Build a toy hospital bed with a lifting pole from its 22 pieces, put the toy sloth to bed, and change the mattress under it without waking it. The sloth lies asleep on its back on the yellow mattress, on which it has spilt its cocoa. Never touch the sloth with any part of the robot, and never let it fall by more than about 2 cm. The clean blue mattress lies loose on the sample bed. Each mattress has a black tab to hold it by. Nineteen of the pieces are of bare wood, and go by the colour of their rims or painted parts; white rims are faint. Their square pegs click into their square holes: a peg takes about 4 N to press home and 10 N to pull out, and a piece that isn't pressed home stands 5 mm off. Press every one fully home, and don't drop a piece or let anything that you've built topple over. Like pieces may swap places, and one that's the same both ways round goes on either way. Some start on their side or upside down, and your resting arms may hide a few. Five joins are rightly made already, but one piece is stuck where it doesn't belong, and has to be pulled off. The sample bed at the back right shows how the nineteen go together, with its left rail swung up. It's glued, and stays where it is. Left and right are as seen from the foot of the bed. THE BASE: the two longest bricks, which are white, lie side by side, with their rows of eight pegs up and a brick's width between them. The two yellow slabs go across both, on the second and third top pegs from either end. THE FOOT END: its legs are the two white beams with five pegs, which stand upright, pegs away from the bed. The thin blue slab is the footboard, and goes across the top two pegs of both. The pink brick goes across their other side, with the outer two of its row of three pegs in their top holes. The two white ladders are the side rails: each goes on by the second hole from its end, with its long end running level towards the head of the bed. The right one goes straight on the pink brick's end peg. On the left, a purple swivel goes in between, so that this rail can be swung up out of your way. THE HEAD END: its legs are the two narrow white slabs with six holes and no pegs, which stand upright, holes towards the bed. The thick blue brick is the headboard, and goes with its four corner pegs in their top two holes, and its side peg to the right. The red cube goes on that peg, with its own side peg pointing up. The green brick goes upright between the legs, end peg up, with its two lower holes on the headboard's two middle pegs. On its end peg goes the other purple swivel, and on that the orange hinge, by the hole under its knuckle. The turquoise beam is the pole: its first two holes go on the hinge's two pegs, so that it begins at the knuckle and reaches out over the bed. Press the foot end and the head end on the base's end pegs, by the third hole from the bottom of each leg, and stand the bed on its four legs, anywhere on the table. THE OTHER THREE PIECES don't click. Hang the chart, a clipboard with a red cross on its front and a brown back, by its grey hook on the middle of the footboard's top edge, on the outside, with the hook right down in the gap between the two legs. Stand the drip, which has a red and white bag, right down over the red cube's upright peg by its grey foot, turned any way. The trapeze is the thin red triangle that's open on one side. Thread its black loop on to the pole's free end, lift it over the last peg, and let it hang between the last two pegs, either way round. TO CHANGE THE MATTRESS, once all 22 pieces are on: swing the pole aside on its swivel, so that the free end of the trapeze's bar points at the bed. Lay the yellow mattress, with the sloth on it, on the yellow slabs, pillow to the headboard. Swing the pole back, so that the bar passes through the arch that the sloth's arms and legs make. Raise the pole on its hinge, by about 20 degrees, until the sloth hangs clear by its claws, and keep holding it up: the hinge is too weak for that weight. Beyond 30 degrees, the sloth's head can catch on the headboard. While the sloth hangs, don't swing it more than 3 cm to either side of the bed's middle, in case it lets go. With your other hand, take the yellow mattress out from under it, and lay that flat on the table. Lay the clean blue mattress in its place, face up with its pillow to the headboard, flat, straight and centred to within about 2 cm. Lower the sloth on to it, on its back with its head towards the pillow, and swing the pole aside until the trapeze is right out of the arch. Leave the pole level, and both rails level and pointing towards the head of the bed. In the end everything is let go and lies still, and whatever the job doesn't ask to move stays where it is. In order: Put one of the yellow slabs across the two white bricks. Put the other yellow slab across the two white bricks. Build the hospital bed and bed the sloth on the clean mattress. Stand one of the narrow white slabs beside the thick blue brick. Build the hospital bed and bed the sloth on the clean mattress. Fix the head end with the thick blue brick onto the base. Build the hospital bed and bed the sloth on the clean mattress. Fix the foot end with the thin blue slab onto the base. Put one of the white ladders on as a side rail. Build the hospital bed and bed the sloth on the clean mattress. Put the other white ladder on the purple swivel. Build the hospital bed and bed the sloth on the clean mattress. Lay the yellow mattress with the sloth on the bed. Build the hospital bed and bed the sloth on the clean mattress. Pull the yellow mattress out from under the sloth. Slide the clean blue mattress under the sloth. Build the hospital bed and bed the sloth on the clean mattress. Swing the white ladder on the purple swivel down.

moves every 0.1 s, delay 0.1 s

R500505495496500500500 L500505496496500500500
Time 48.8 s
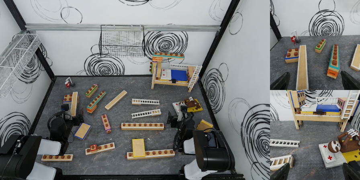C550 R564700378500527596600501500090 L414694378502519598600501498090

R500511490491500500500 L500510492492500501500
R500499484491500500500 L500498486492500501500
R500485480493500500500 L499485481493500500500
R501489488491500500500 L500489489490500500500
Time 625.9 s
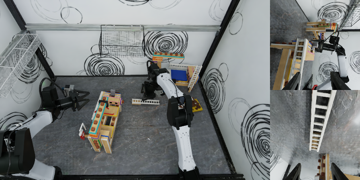C550 R514704408457590508508512401050 L439675385582522553521402507053

R503521506497505496500 L500513506511510486500
R503514503498503497500 L501519500509509488500
R503508503499502497500 L503520494506508490500
R503507503499502497500 L505519492505508492500
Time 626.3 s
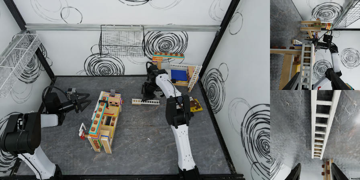C550 R515708410459591507504509401050 L438684388587507550506400503053

R503507503499502497500 L510511496504507495500
R504508501498502497500 L516505500504506497500
R504509500498502497500 L514501500503504499500
R504509500498502497500 L510501500503504500500
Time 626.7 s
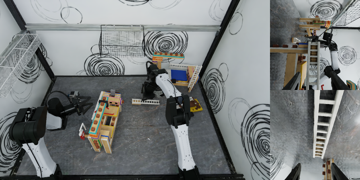C550 R514708410459591508504510401050 L440688388588501547500400502053

R504509500498502497500 L504503501
R504509500498502497500 L501504502
R504509500498502497500 L501504502
R503509500498501498500 L501504502
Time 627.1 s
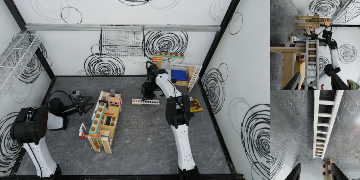C550 R515708410460591508503510401050 L442687387589500545500400501053

R503507500 L501504502
R501503500 L501505502
L501504502
R500498500 L501504502
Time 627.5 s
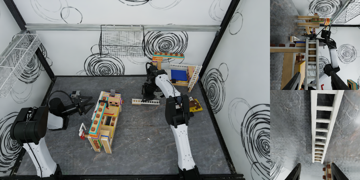C550 R515710410461592507503508400050 L442687387589500545500400501053

R500498500 L501504502
R500498500 L501505502
L501504502
L501504502
L501502502
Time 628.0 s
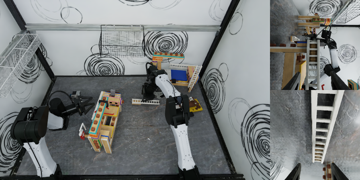C550 R515710410461592507503508400050 L442688387589500545500400501053

R500498500 L501502503
R500498500 L501502502
L501502502
L501502502
L501502502
L501502502
L501502502
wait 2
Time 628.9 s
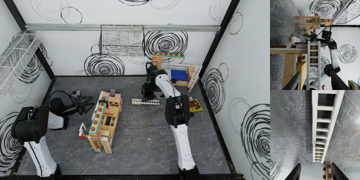C550 R515710410461592507503509400050 L442689388589500545500400501053

hold
hold
R500506496496501498500 L507500502
R499513490491501496500 L514501505499500500500
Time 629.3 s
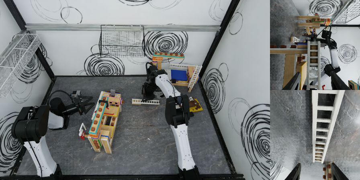C550 R515710411461592507502509400050 L442688388589500545500400500053

R498518493491501496500 L517500507
R497523493491501497500 L516501507499500500500
R495524493493501498500 L512502509
R494520495495500499500 L510503509498498500500
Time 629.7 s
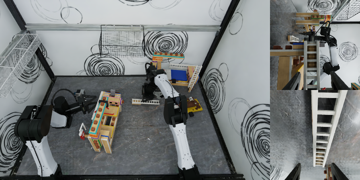C550 R515713411463593503501504400050 L448688389591499542500400499053

R493517497 L510503508497497500500
R494515498 L507503507497497500500
R495515497 L506503507497497500500
R495514497 L505503507498498500500
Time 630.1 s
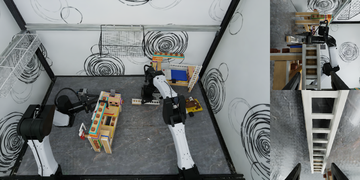C550 R515717410464593501501501400050 L451687390591499542500400499053

R495516495 L506504506
R495515495 L506504505
R495514495 L505503505
R496509497 L503502504
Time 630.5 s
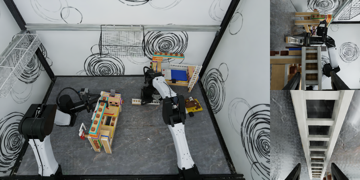C550 R514720410464593500501500400050 L453688391591499541500400498053

R497507496 L501503504498498500500
R497504497 L500504503497498500500
R497503496 L499504503497498500500
R497502497 L499503503497498500500
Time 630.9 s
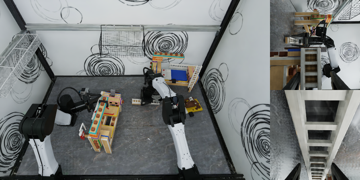C550 R514721410464593500501501400050 L454688392591499541500400498053

R497502496 L500503503
R497502496 L500503503
R497502496 L500503503
R497502496 L500503503
R497502496 L500503502
R497501497 L499502502
R498500498 L499502501
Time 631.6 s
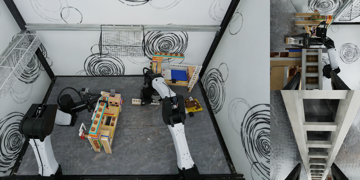C550 R514722410464593500501500400050 L454688392591500542500400499053

R498500498
R498500498
R498500498
R498500498
R498500498
R498500498
R498500498
R498500498
R498500498
R498500498
R498500498
R498500498
R498500498
R498500498499500500460 L500500500500500500460
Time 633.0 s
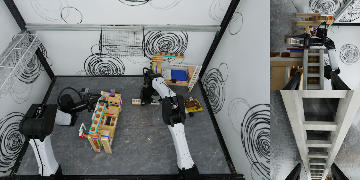C550 R514722409464593500501500400050 L454688392590500543500400501053

R498500498499500500460 L500500500500500500460
R498500499499500500468 L500500500500500500466
R498500499500500500470 L500500500500500500470
R498500499499500500470 L500500500500500500470
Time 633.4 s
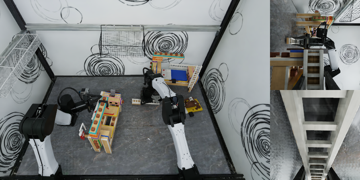C550 R514722410464593500501500400031 L454688392590500543500400501032

R498501498499500500470 L500500500500500500470
R498501498
R498501498
R498501498
R498501498
R498501498
R498501498
R498501498
R498501498
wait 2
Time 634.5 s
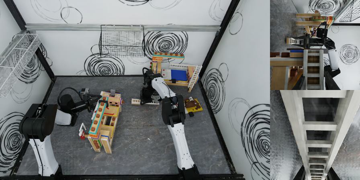C550 R513721409464593500501500400031 L454688392590500543500400501032

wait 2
R502496498
R503492495
R504484493501499500490
R505477492502498500490
R504469492507493500490
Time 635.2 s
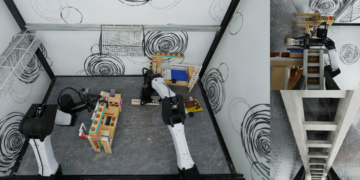C550 R513722408464593498501499400031 L454688392590500543500400501032

R503463496514487500490
R500462499521480499490
R496465504527474499490
R492470505530470499490
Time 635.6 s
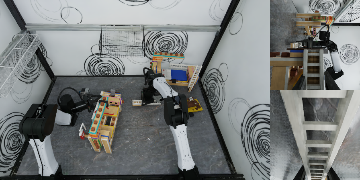C550 R514716404466594500511504401031 L454688392590500543500400501032

R491474506533467499490
R491474507535464500490
R491472510538462500490
R490469512541461500490
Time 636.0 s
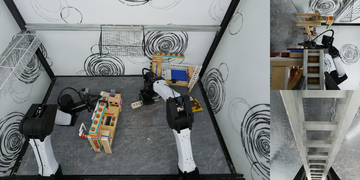C550 R512713401465593510540525412031 L454688392590500543500400501032

R488469511542461500490
R488468510543461500490
R487467510544461499490
R488466508545462498490
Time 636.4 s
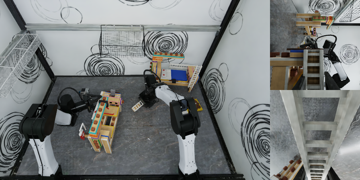C550 R511711399460588524567546441031 L454688392590500543500400501032

R487464506546462498490
R487463504546462498490
R486461504547463497490
R486460504548464496490
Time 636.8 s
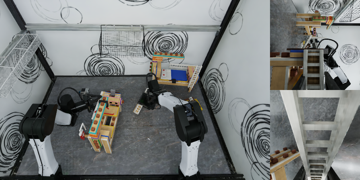C550 R511708396453581536582555483031 L454688392590500543500400501032

R486460502549464496490
R486460501550465495490
R486460500551466494490
R486460500551467494490
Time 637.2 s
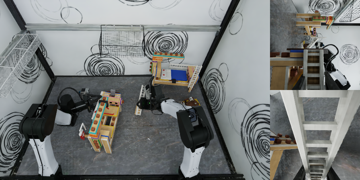C550 R509706393445570545584547528031 L454688392590500543500400501032

R485459500552468493490
R485458499553469493490
R486458498554470493490
R485457497554471492490
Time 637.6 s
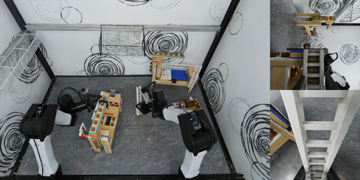C550 R507703391437558552574523564031 L454688392590500543500400501032

R485456496555472492490
R486456496556473492490
R486456494556474491490
R487458493556475491490
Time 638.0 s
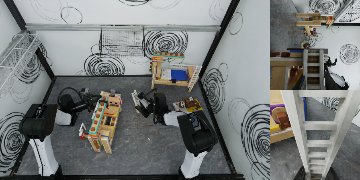C550 R505700389429544555556487582031 L454688392590500543500400501032

R487461493556476491490
R488465491556478490490
R489471490555479490490
R491476488554481489490
